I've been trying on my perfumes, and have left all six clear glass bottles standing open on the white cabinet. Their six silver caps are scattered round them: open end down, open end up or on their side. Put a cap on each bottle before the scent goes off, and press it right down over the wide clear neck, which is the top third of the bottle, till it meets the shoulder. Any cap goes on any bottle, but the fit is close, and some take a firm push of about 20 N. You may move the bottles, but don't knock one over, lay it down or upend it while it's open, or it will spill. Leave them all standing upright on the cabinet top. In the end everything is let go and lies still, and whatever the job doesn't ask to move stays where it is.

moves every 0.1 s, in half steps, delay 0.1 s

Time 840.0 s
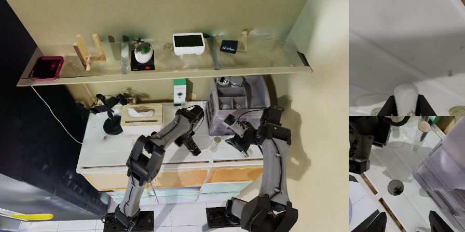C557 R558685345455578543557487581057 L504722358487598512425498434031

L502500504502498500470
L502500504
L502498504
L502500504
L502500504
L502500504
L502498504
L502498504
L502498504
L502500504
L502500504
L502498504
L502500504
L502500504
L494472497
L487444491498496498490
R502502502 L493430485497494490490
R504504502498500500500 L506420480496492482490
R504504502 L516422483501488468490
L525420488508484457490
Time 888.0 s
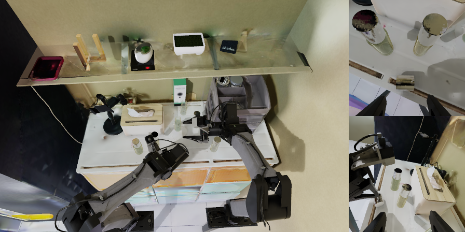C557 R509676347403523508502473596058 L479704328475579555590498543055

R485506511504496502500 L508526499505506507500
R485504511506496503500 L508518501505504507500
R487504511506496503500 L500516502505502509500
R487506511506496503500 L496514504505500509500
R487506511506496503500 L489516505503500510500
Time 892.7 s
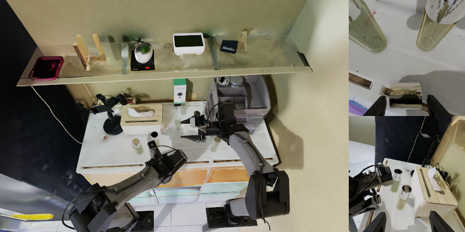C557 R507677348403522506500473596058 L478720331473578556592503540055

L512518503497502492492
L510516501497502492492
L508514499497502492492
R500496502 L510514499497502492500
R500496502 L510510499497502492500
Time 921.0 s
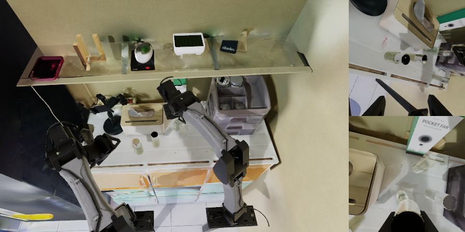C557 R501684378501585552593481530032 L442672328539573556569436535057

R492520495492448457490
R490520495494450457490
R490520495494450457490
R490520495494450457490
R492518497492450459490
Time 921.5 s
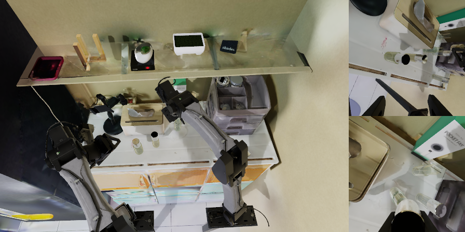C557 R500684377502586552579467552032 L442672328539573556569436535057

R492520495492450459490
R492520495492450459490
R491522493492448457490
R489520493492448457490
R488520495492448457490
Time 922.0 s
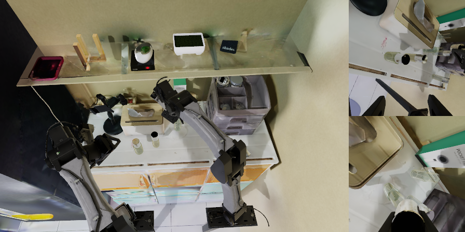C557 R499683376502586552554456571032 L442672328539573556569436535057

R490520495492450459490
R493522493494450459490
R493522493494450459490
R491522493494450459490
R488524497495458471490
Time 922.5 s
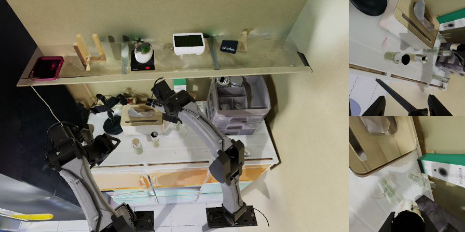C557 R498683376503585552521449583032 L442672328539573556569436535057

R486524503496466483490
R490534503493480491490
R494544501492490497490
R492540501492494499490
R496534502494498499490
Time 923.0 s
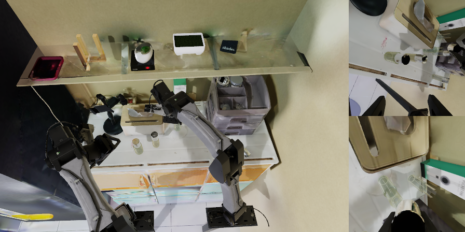C557 R497687375503587549508451587032 L442672328539573556569436535057

R498524504496500502490
R502530504
R504528502494502499490
R506518503498504504490
R506506505499504506490
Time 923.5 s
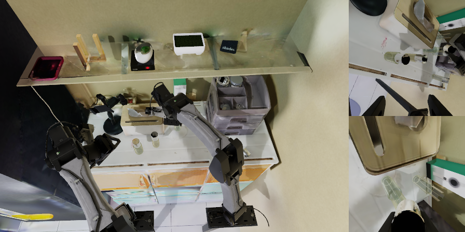C557 R498690375503588548508452587032 L442672328539573556569436535057

R504506502499504506490
R502498502501502506490
R498496502502502504490
R496498500500500502490
R496496500
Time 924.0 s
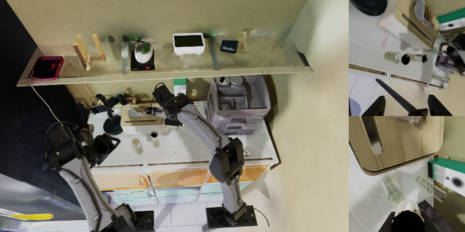C557 R499691375504588547510453588032 L442672328539573556569436535057

R496496500
R496496500
R496496500
R496496500
R496496502
R498496502
R498496502
R498496502
R498496502
R498496502
R498496502
R498496502
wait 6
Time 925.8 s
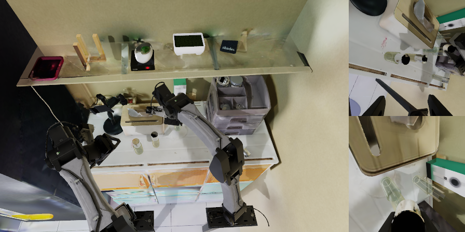C557 R498690375503588548510452587032 L442672328539573556569436535057

R504506498
R506508499500500496490
R508512499
R510516499498500496490
R510520497
R512522497496500496490
R512524497496500496490
R512520499
R514522499
R514522501498500496490
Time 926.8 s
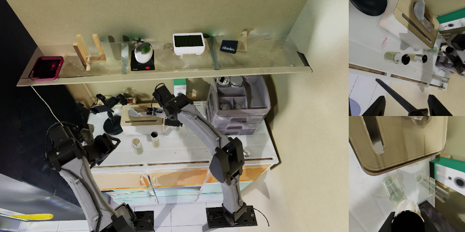C557 R499693375505589546510454588031 L442672328539573556569436535057

R512516501500500500490
R510514503500500502490
R512514501500502504490
R516508504
R516506502503508508490
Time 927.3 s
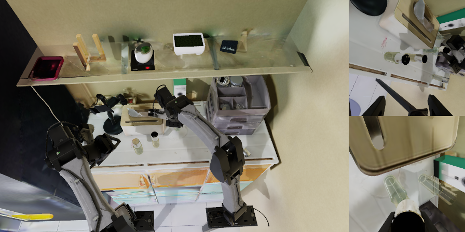C557 R501696375505590544510456589031 L442672328539573556569436535057

R516504502503514510490
R514502499502526516490
R512502501502538520490
R512504499502546524490
R512504497501550526490
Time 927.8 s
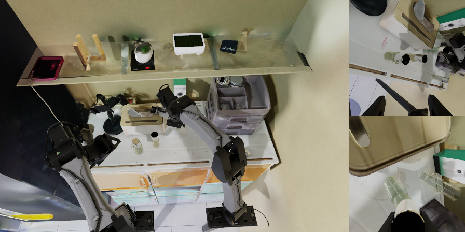C557 R502697376504590544528456586031 L442672328539573556569436535057

R512504497501550526490
R512506497501552526490
R513506495501552526490
R513508495501552526490
R515508495501552526490
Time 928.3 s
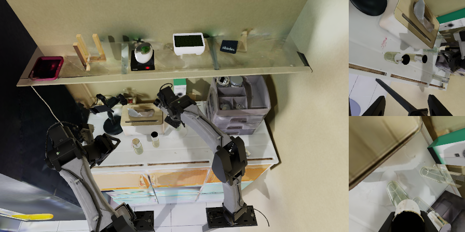C557 R502696376503589545559462572031 L442672328539573556569436535057

R513510495499552526490
R513510495499552526490
R513510493499552526490
R515512493499552526490
R515514493497552526490
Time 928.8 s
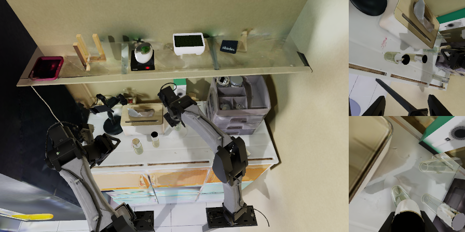C557 R502696377503589545583473549031 L442672328539573556569436535057

R515514491497550526490
R515514491497550526490
R515516491497550526490
R515516491496552524490
R515518491496552524490
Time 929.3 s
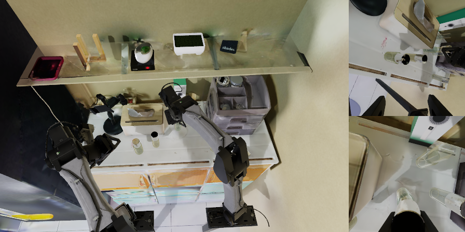C557 R502695377501589546597487521031 L442672328539573556569436535057

R515518491496552524490
R515520491496548524490
R515520489496546522490
R513524489494532516490
R511528489493520507490
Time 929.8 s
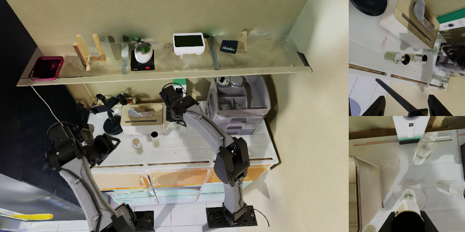C557 R503695378500588547600503494031 L442672328539573556569436535057

R507532489494510503490
R505536486492504499490
R506542484490500497490
R506548484488498495490
R508548485488498495490
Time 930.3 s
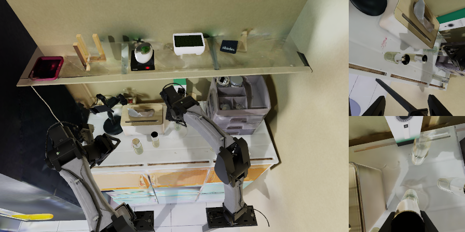C557 R503694378500588548599506490031 L442672328539573556569436535057

R508546485488498495490
R509540487490500495490
R509532489492500495490
R509532489492500495490
R507534489490500497490
R507534489490500497490
R507534489490500497490
R509534489490500495490
R509534489492500495490
R509532489492500495490
R509532489492500495490
R507532489490500495490
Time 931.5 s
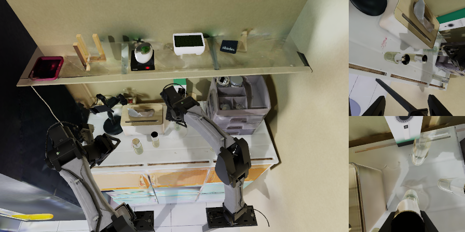C557 R503694378499588548599506490031 L442672328539573556569436535057

R507532489490500495490
R507532489490500495490
R507532489490500495490
R507532489490500495490
R505512492495498493490
R502492496497498492490
R502490496497498492490
R500486496497496492490
R494482497499488490490
R488478497499480486490
R486478499500470482490
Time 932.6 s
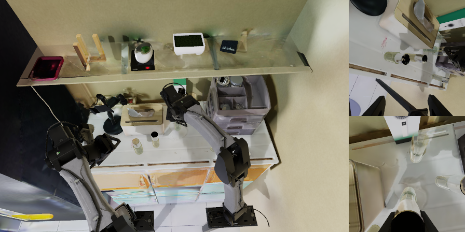C557 R503693377501589546600504491031 L442672328539573556569436535057

R486482499500462476490
R484490494499454472490
R484492496499448468490
R490490501502446464490
R494486503504446460490
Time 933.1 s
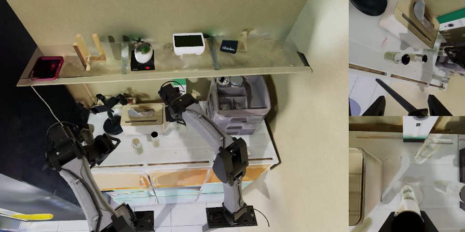C557 R502692376501590544599492514031 L442672328539573556569436535057

R494484503504446460490
R493484505504446460490
R491486505502446460490
R494488503502446460490
R494488501502446460490
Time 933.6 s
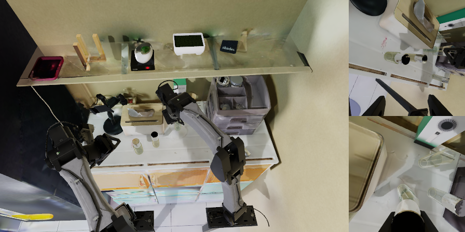C557 R500692376503590544587477543031 L442672328539573556569436535057

R494488499502444460490
R492486501502444460490
R492486503502444460490
R492488503502446460490
R492490501502446460490
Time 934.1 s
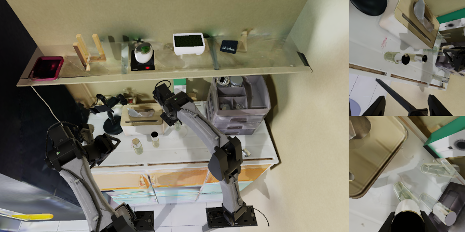C557 R499692375505590543565464567031 L442672328539573556569436535057

R492488499502446462490
R492488499502446462490
R492486501502446462490
R492488503502446462490
R491492505503454470490
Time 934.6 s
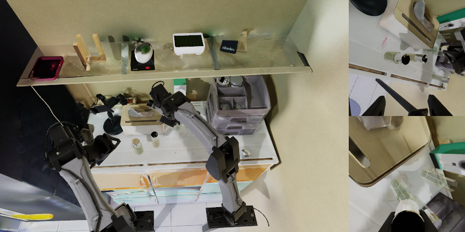C557 R497691374506590543536457583031 L442672328539573556569436535057

R491494505502462476490
R495494510505476492490
R497496514506488503490
R499500514505498509490
R501492514507504511490
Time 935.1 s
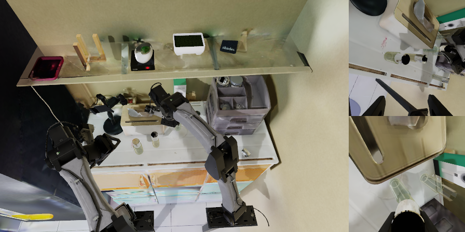C557 R497695373506591541522459588031 L442672328539573556569436535057

R504482517509506513490
R507476515511506511490
R505472511511506509490
R503464508511504509490
R501464508511502507490
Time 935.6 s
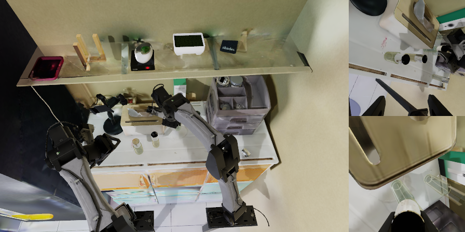C557 R498697374506591540526460588031 L442672328539573556569436535057

R503466508511502507490
R503464508511502507490
R503464508512502505490
R503464508510502505490
R503466508510502505490
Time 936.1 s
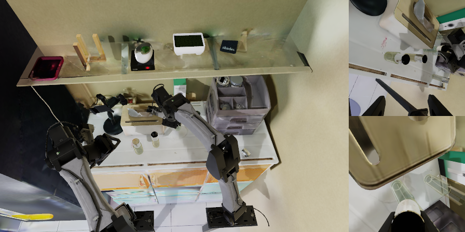C557 R498697374505591540526460588031 L442672328539573556569436535057

R501464508510502505490
R501464508510502505490
R503464508510502505490
R501464508510500505490
R501464508510500505490
R501466508510500505490
R503464508510500505490
R503464508512500505490
R503464508512500505490
R503464508510500505490
R503464508510500505490
R503464508510500505490
R503458506512500505490
R503452506513500507490
R503454506513500507490
R502458504512500505490
R499466506510500505490
R499474506510500503490
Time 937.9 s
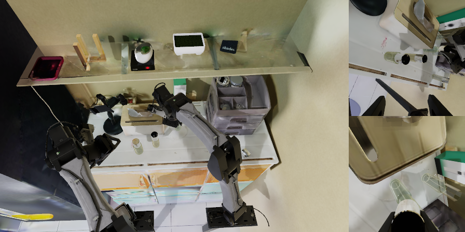C557 R498694374504591542527459587031 L442672328539573556569436535057

R499472506510500503490
R499472506510500505490
R499478506508500503490
R499484506506500503490
R498490504504500502490
R498496504502500500490
R498502504
R498502504
R498502504
R498500504
R498498504
R498498504
R498498504
R495498506
R495496506
R495496506
R495496506
R495496506
R495496506
R495496506
R495496506
R497496506
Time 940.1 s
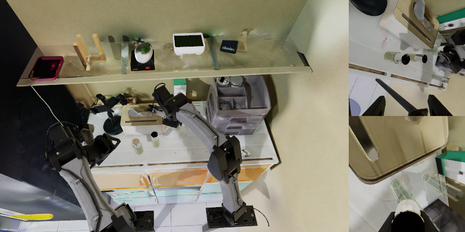C557 R498695374504591542527459587031 L442672328539573556569436535057

R498498504
hold
hold
hold
hold
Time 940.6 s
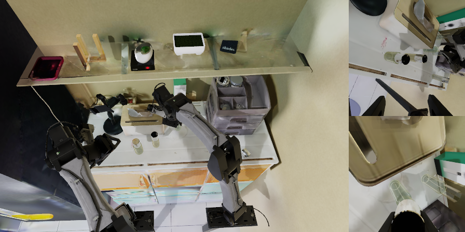C557 R498695375503591542527458587031 L442672328539573556569436535057

R504498502
R508498503
R510498505500502500490
R514498505
R515498508500508502490
R515498508500512504490
R513498507501520508490
R513498507501524510490
R513498507501528512490
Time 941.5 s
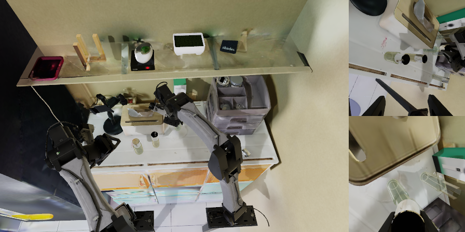C557 R500695376504591542535459584031 L442672328539573556569436535057

R513498507501532514490
R513498507500534516490
R514498505500536516490
R512498505500538518490
R512498505502540518490
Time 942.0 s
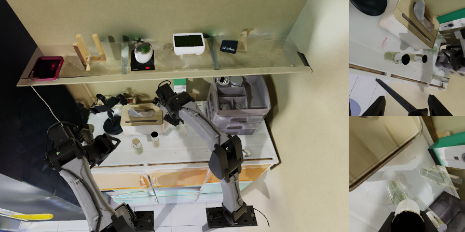C557 R501695377505591542552462576031 L442672328539573556569436535057

R512498505502542518490
R512498505502542518490
R510498505500538518490
R510498505500534516490
R508498503501524510490
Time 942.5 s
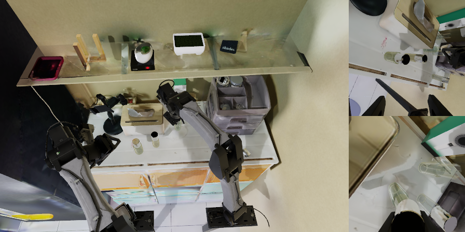C557 R502695378505591542574468560031 L442672328539573556569436535057

R506498503499514506490
R504498502500508502490
R504498502
R504496502
R504498502
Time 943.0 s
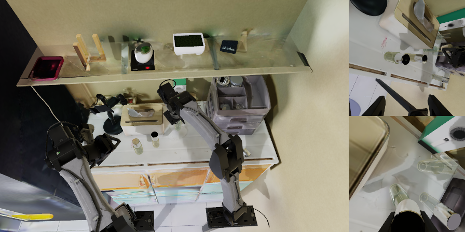C557 R502695378505591542578470555031 L442672328539573556569436535057

R504496500
R504496502
R504498502
R504498502
R504496502
R504498502
R504498502
R504498502
R504498502
R506498503500512504490
R508498503501522510490
R508498503501532514490
R510500503500540518490
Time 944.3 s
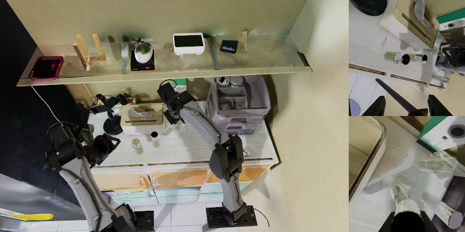C557 R503695378505591542582472550031 L442672328539573556569436535057

R510502503500538516490
R508504503501534514490
R508508501499528512490
R508510501497522508490
R508514501498518504490
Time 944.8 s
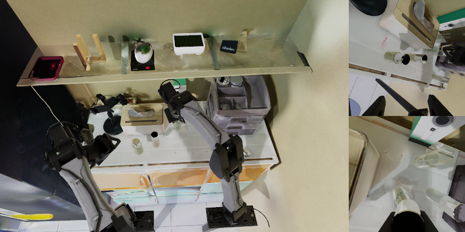C557 R503695378505591542592480533031 L442672328539573556569436535057

R506518501496514502490
R506520501496512502490
R506524503494512501490
R506526503494516503490
R506530503494520503490
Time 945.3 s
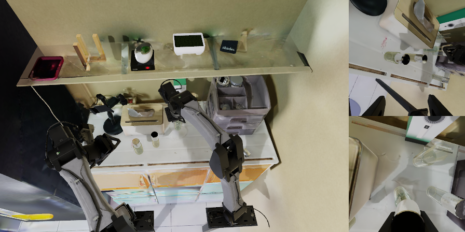C557 R504695379505591542596484524031 L442672328539573556569436535057

R506530503493530507490
R504532502495536512490
R504532500495542514490
R504534500494544516490
R502526500495532510490
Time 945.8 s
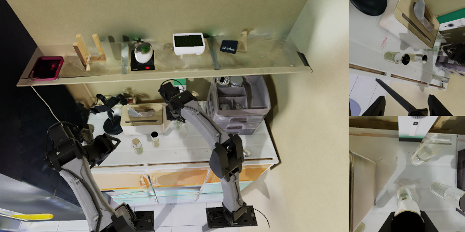C557 R503696379505591541600492504031 L442672328539573556569436535057

R502516498497520506490
R502514498496510502490
R502514498496506500490
R502514498
R504514498
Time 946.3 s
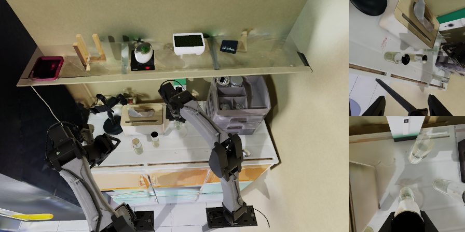C557 R503696379505591541600496495031 L442672328539573556569436535057

R502514498
R502514498
R502514498
R504514498
R502514498
R502514498
R502514498
R502514498
R502514498
R498498498500500502490
R492482497505500509490
R492486497505502511490
R494490499507504511490
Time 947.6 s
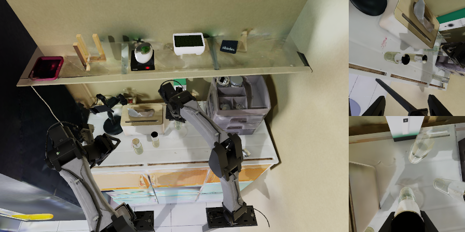C557 R503697379505591540600497494031 L442672328539573556569436535057

R494490499507504511490
R494486499509504511490
R494482501509504511490
R496482502509502509490
R498480502511500507490
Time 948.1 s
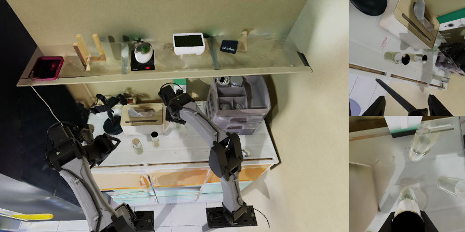C557 R503701379505592539600498491031 L442672328539573556569436535057

R500482502512500505490
R500484500510500505490
R500486500510498505490
R502486498508498505490
R502484496508498505490
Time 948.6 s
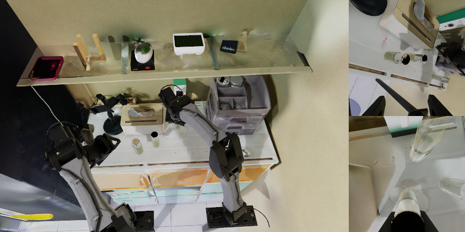C557 R503703380504591541600499491031 L442672328539573556569436535057

R510512485494498495490
R515536473483496488490
R515538471483496486490
R517552468479496486490
R520566462473496483490
R517550470479496486490
R512534475485498488490
R509516487494498495490
R504498500502500500490
R504500498
R504502496
R504502496
R504502496
R504502496
R504502496
R504502496
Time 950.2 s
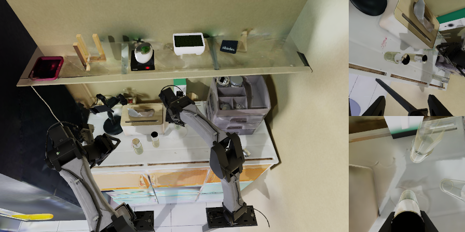C557 R503703380504591542600500491031 L442672328539573556569436535057

R505502494
R505502492
R505502492
R503502492
R503502494
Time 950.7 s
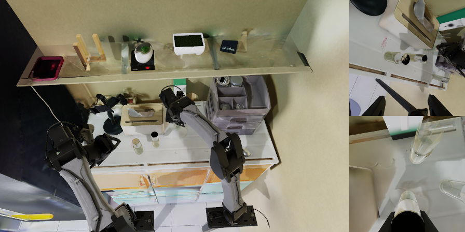C557 R503703380504590543600500491031 L442672328539573556569436535057

R503502494
R503502494498498500527
R503502494498498500527
R503500494498498500523
R498490500
R498486502
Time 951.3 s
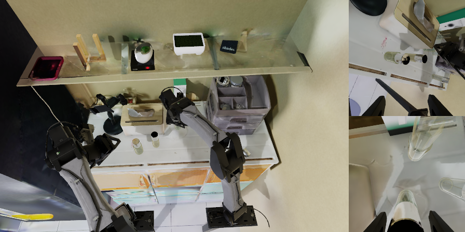C557 R504705379505591541600498491057 L442672328539573556569436535057

R498486502
R500458502510502499500
R500430504518504498500
R504414504523508494500
R505400507529512495500
R498382522540514500500
R492372537550518505500
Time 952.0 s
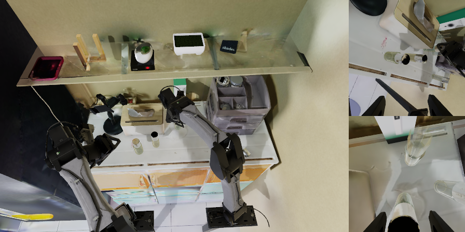C557 R504701380510588546599496487057 L442672328539573556569436535057

R503390555550522503500
R513412572548524501500
R515426574542520498500
R515436576539514496500
R513454574532512497500
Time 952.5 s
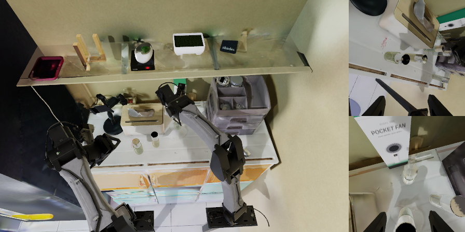C557 R506690388517576563597498477057 L442672328539573556569436535057

R515476570524512496500
R509482555518508496500
R503486547514506497500
R502486540514504499500
R500486540514504499500
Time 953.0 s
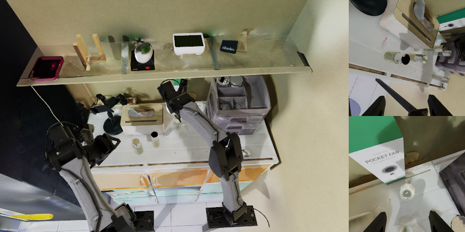C557 R508691394521573566596498472057 L442672328539573556569436535057

R502490536512504499500
R501496530508504499500
R499498526508504499500
R500496524508504499500
R500494522508504499500
